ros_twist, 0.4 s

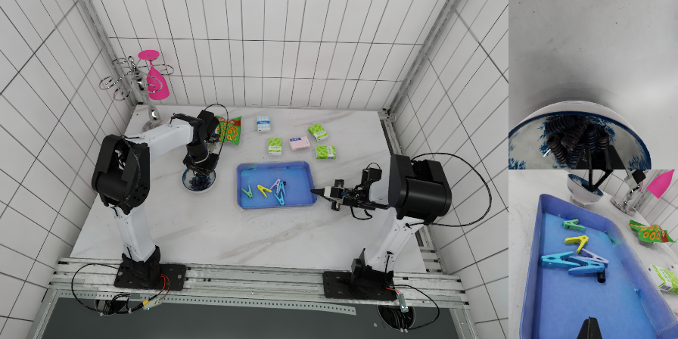R 285 -193 52, 26 95 -18, 88 -15 46, 0. L 337 183 66, 6 -2 -100, -28 -96 0, 12. Camera -176 -15 833, 57 3 -82, 5 -100 -1

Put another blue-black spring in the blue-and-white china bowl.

right_twist: {linear: {x: 0.000, y: 0.000, z: 0.000}, angular: {x: 0.00, y: 0.00, z: 0.00}}
right_gripper: {position: 0.000}
left_twist: {linear: {x: 0.000, y: 0.000, z: -0.031}, angular: {x: -0.01, y: 0.00, z: 0.05}}
left_gripper: {position: 0.009}
